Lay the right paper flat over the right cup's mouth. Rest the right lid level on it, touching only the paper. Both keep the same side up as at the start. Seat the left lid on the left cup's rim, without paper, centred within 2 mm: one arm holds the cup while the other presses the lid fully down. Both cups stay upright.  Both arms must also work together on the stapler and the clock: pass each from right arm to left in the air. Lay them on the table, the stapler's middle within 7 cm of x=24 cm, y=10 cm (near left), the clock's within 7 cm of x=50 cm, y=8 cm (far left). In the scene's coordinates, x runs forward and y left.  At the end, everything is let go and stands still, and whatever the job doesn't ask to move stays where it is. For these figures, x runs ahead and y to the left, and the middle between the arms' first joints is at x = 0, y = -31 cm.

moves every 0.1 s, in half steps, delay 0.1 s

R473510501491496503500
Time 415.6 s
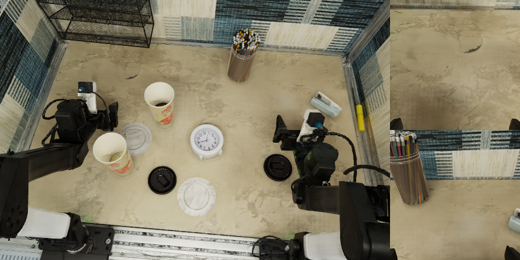C565 R576676344498517599600505501093 L427686361509547588600499491093

R446520504483494505500
R424522498474492505500
R420514494476494504500
R444508490477500502500
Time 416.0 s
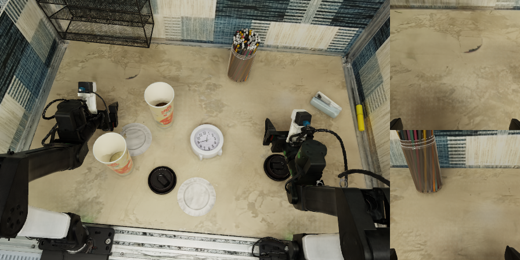C565 R564679344490527596599507508093 L427686361509547588600499491093

R448518480475502499500
R444522473472502497500
R444516473476502498500
R446512469476502498500
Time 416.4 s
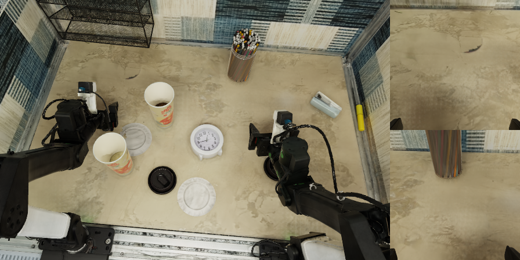C565 R552682339486539591599507512093 L427686361509547588600499491093

R448512466475504497500
R449508463476502495500
R447508459475502497500
R449510455473502495500
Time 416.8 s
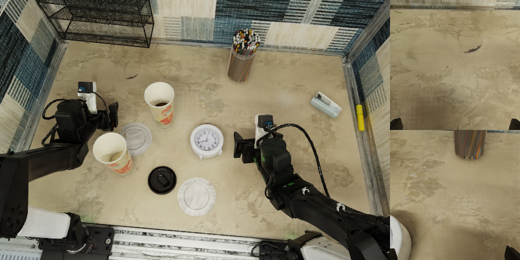C565 R541684333483550585599506516093 L427686361509547588600499491093

R447510453473502495500
R447510451473502495500
R449512446473504492500
R449514444473504492500
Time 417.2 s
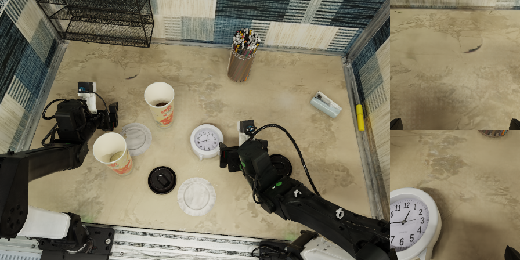C565 R529686325481561577598506520093 L427686361509547588600499491093

R470512460479506492500
R481516463480508491500
R485516464482508490500
R475510463483504491500
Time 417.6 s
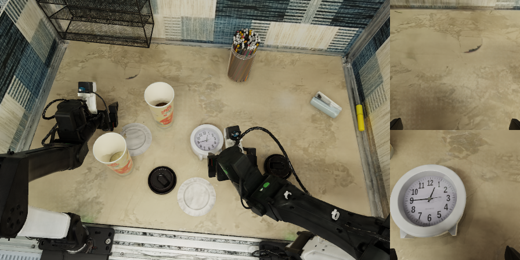C565 R522688318482570569598505521093 L427686361509547588600499491093

R478506468486504491500
R489504477490506493500
R495502480493506493500
R498498483496506493500
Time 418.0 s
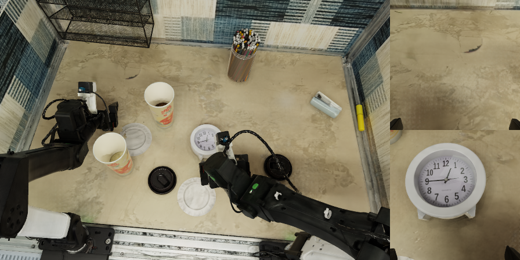C565 R518690313483575564598504522093 L427686361509547588600499491093

R498494486497504491500
R496492487499504493500
R497494489499504493500
R497494489499504493500
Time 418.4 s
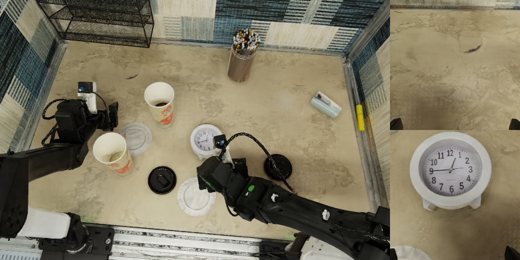C565 R517690310484577562597502522093 L427686361509547588600499491093

R497494491499504493500
R500492497500504494500
R503492500502504496500
R503494503503504497500
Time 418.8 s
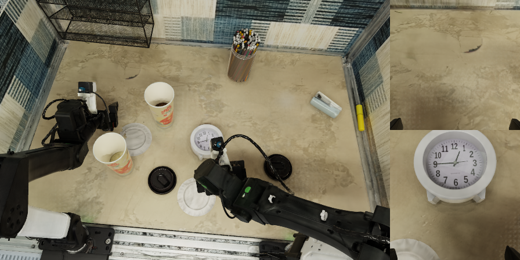C565 R517690308486578560597501522093 L427686361509547588600499491093

R503492503503504497500
R501492504
R501492504
R501492504
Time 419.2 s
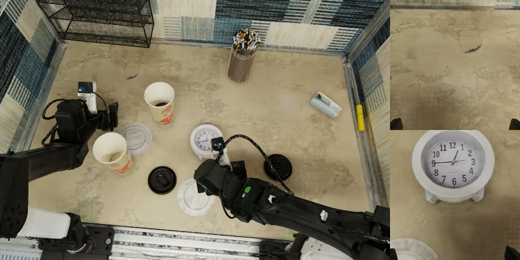C565 R517689309487578561598500521093 L427686361509547588600499491093

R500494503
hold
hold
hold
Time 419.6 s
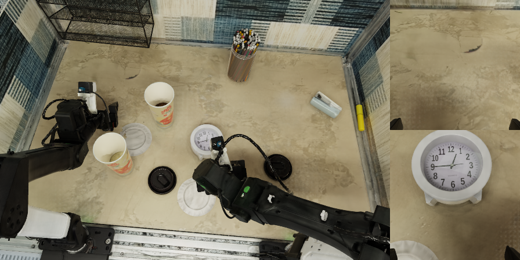C565 R517689309488578562598499520093 L427686361509547588600499491093

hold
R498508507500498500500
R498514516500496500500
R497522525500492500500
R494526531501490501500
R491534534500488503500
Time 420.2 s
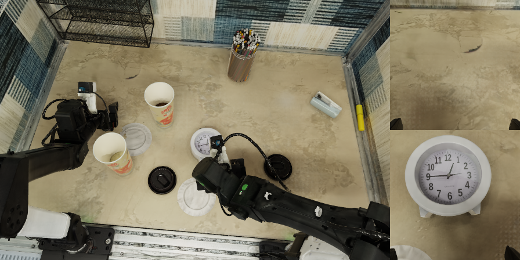C565 R517691312489578562598497521093 L427686361509547588600499491093

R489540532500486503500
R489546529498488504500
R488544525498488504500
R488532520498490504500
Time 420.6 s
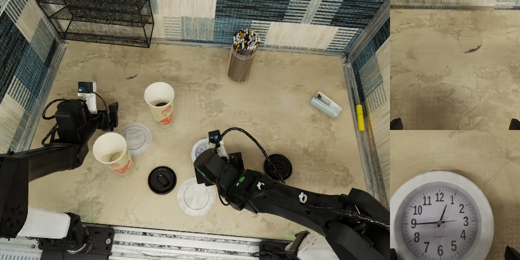C565 R515696318487577563597498523093 L427686361509547588600499491093

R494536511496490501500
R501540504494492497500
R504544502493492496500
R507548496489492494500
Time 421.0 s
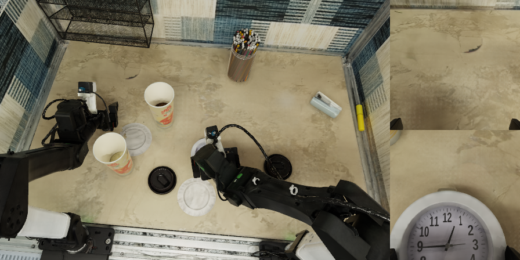C565 R513696322483573566597501524093 L427686361509547588600499491093

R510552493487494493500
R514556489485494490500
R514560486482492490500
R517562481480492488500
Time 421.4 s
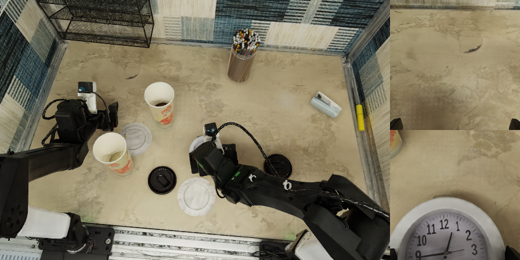C565 R511696326483571569597501523093 L427686361509547588600499491093

R519562474480492488500
R522562468479490487500
R523562467478490485500
R523562464478490485500
